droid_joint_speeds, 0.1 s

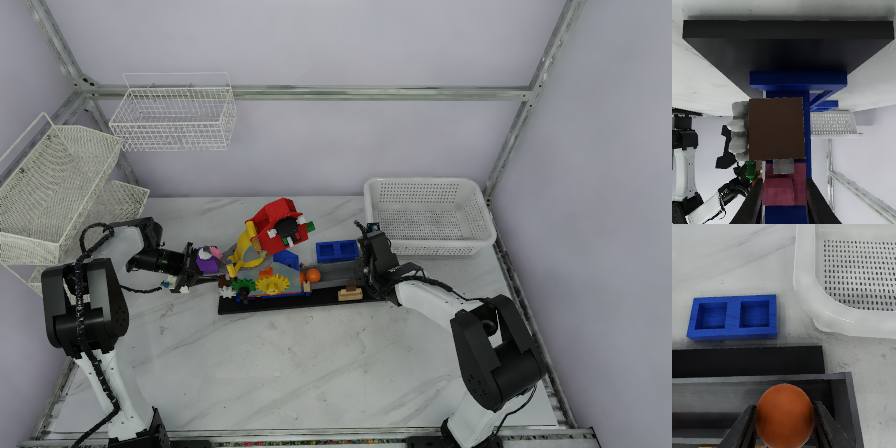R joints 26 97 59 -11 14 16, 415 -149 95, 68 6 -73, 8 -100 -1, 39. L joints 11 118 89 -68 57 -80, 384 238 112, 8 -85 -53, 100 9 1, 28. Camera -120 -41 891, 65 -2 -76, -2 -100 1

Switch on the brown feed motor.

[0.00, -0.01, 0.01, 0.00, 0.00, 0.00, 0.62, 0.00, 0.00, 0.00, 0.00, 0.00, 0.00, 0.70]
